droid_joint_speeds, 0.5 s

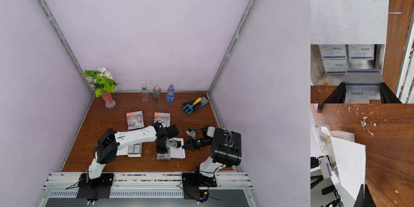R joints -17 94 38 -56 -47 -27, 187 -241 51, -1 76 -64, -2 -64 -76, 1. L joints -67 121 102 -66 4 24, 157 -93 94, -3 -11 -99, -100 2 3, 48. Camera -120 -47 889, 64 0 -77, 0 -100 0

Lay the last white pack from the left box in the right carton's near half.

[0.00, 0.00, 0.00, 0.00, 0.00, 0.00, 1.00, 0.00, 0.14, 0.01, 0.00, -0.03, 0.02, 0.52]
